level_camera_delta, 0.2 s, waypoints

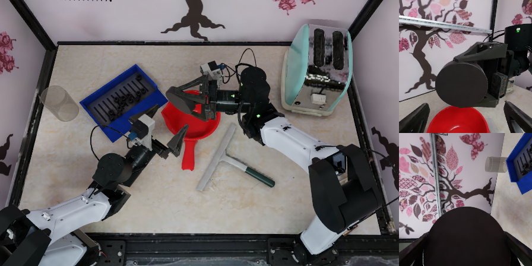R -41 621 362, -100 5 7, 6 100 4, 83. L -72 629 312, 59 -15 79, 80 -3 -60, 93. Camera 875, 0 92 40, 100 0 0

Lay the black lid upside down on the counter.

R500501500501501500459 L505495510501499499501
